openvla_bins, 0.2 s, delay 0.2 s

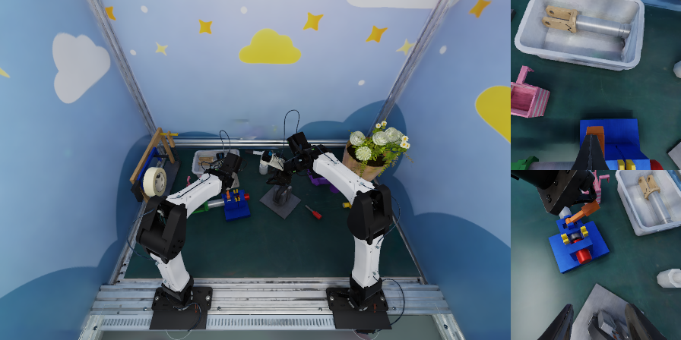R 60 29 868, -69 36 63, 19 -75 64, 47. L -134 48 925, -18 4 98, 96 -20 18, 0. Camera 870, 0 -65 -76

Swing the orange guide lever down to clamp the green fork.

128 128 128 128 128 128 127 128 130 131 126 128 127 0
